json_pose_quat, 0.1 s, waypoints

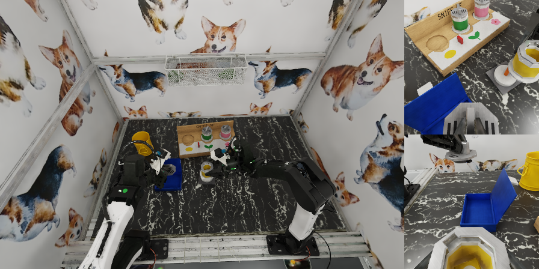R 293 35 139, -7 97 -23, 100 6 -4, 54. L 268 199 196, 66 -51 -55, -62 -79 -1, 8. Camera -119 58 878, 64 -1 -77, -3 -100 -1
{"right": {"position": [0.293, 0.035, 0.139], "rotation": [0.463, -0.546, -0.563, -0.414], "gripper": 0.054}, "left": {"position": [0.268, 0.199, 0.196], "rotation": [0.151, 0.833, -0.288, 0.447], "gripper": 0.008}}

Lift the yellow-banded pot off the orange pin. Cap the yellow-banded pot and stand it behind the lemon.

{"right": {"position": [0.295, 0.035, 0.152], "rotation": [0.453, -0.538, -0.559, -0.440], "gripper": 0.042}, "left": {"position": [0.260, 0.188, 0.209], "rotation": [0.179, 0.811, -0.317, 0.458], "gripper": 0.000}}
